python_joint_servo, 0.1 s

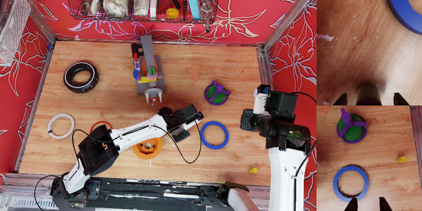R joints -9 66 72 -66 -2 -3, 266 -342 223, 48 -5 -87, -10 -99 -1, 27. L joints -59 128 102 -47 1 3, 257 -119 31, 13 -24 -96, -87 -49 1, 52. Camera 24 -38 890, 38 2 -93, 5 -100 -1
right.servo_j([-0.152, 1.159, 1.249, -1.155, -0.043, -0.056])
right.gripper.move(0.027)
left.servo_j([-1.022, 2.238, 1.774, -0.828, 0.024, 0.045])
left.gripper.move(0.052)

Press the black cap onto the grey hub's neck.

right.gripper.move(0.026)
left.servo_j([-1.021, 2.248, 1.756, -0.817, 0.020, 0.038])
left.gripper.move(0.051)
